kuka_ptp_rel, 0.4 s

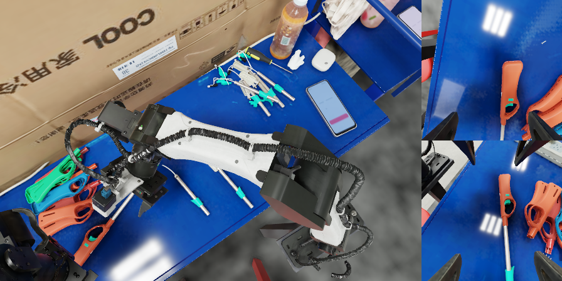R joints 35 119 93 -52 -47 -75, 284 122 106, -30 67 -67, 91 42 2, 79. L joints 9 83 60 -70 -5 -106, 216 278 95, -7 7 -100, 90 43 -3, 79. Camera 145 0 742, 25 -15 -96, -51 -86 1

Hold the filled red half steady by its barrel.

R: PTP_REL {A1 -0.11, A2 -0.32, A3 -0.41, A4 0.52, A5 -0.02, A6 0.32}
R: GRIP(80.0)
L: PTP_REL {A1 0.01, A2 0.09, A3 0.16, A4 -0.01, A5 0.00, A6 0.00}
L: GRIP(79.9)
